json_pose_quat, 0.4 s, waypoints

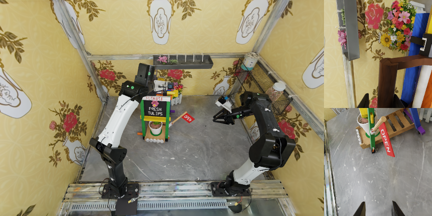R 304 -235 268, 14 78 -61, 88 -39 -29, 31. L 436 107 423, 83 -19 -52, -53 2 -85, 29. Camera -140 64 889, 65 0 -76, -1 -100 -1
{"right": {"position": [0.304, -0.235, 0.268], "rotation": [0.342, -0.784, -0.436, -0.279], "gripper": 0.031}, "left": {"position": [0.436, 0.107, 0.423], "rotation": [0.283, -0.577, 0.655, -0.397], "gripper": 0.029}}

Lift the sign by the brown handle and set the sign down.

{"right": {"gripper": 0.032}, "left": {"position": [0.441, 0.112, 0.396], "rotation": [0.269, -0.599, 0.660, -0.364]}}
